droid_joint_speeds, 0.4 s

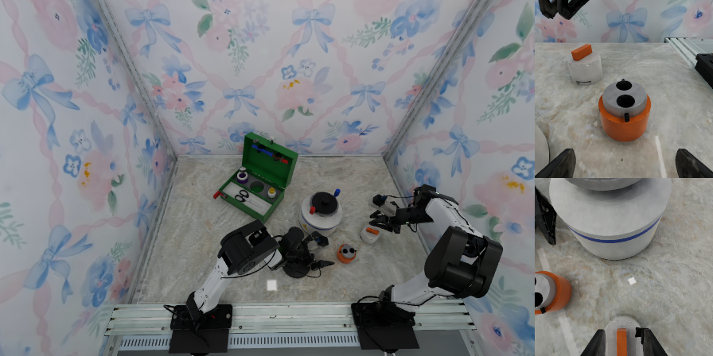R joints -26 94 65 -62 -41 -89, 301 -326 129, 28 59 -76, 90 -44 -1, 31. L joints -55 128 49 61 33 10, 205 -154 50, 0 -97 -24, -100 0 0, 83. Camera -94 95 902, 61 -2 -79, -1 -100 1

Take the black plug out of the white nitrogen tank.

[0.65, -0.09, 0.39, 0.20, -0.07, 0.83, 0.41, 0.00, 0.00, 0.00, 0.00, 0.00, 0.00, 0.10]
